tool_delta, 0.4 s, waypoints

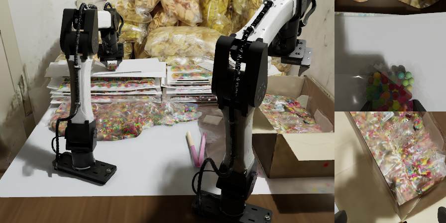R 319 324 847, 21 88 43, 91 -2 -41, 94. L -227 460 1261, -6 86 51, 99 0 13, 40. Camera 642, 0 48 88, 100 0 0

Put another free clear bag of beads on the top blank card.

R500500500 L501500491500502502514
